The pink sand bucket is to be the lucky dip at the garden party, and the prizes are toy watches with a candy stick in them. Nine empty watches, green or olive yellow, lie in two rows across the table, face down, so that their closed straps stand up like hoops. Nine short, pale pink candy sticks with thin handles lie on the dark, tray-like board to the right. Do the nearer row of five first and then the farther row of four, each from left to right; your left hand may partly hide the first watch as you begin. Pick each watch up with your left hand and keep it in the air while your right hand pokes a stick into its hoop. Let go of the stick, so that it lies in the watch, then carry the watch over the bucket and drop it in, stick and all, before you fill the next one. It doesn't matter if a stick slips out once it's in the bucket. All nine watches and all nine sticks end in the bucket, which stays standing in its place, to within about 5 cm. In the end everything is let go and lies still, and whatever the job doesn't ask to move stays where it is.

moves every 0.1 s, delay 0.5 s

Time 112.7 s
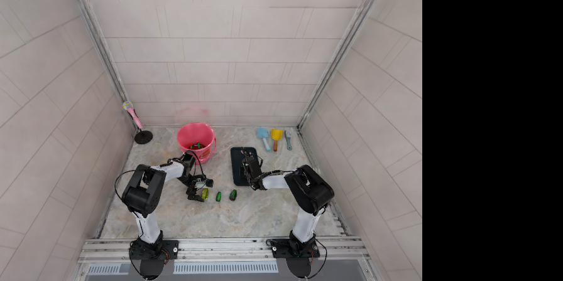C550 R549718385495566575400501492027 L493716342562576482526501596086

R499500499499499501487 L500500500500499500484
R499499499499499501490 L500499500500499500484
R499499499499499500493 L500499500500499500484
R498492500501499501493 L501492502501499500484
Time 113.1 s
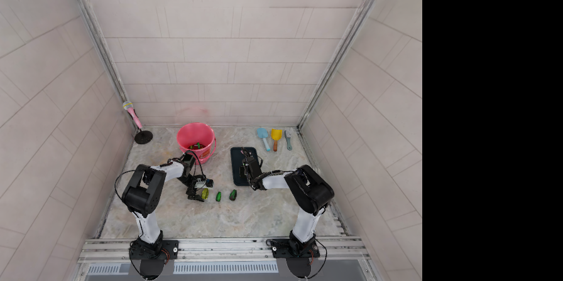C550 R549718385495565575400501493020 L493716342562576482527501596078

R498485501502500502495 L501485501501500500484
R496467503505498504493 L501470501500499500492
R494450505509497506493 L501454503500499500492
R477446496506478510493 L507438517502489500492
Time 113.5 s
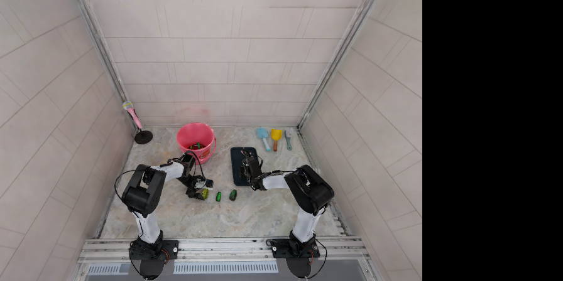C550 R549718385495565576400501492009 L493716341562576482527502596061

R462452484502460513493 L511432526501479500490
R462467475497453512493 L517441538504469498490
R465478469494452510493 L522452549507462496490
R468482466493453509493 L522465548509464496490
